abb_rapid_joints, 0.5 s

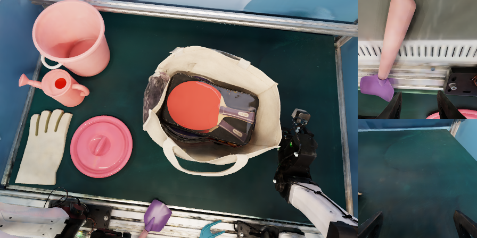R joints -1 88 20 38 8 3, 368 -334 58, 85 -16 -49, -16 -99 3, 97. L joints -112 63 39 -65 -9 70, -32 154 66, 15 -8 -99, 4 100 -7, 49. Camera 150 7 803, 25 2 -97, 11 -99 1
T_ROB_R: MoveAbsJ [-0.9,88.2,20.5,37.6,8.0,3.3], vmax, fine, tool0;
T_ROB_R: g_MoveTo 96.8;
T_ROB_L: MoveAbsJ [-112.1,62.8,39.1,-65.1,-9.2,69.7], vmax, fine, tool0;
T_ROB_L: g_MoveTo 49.0;

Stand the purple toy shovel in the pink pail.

T_ROB_L: MoveAbsJ [-120.1,71.9,45.9,-61.2,-9.9,79.5], vmax, fine, tool0;
T_ROB_L: g_MoveTo 49.8;
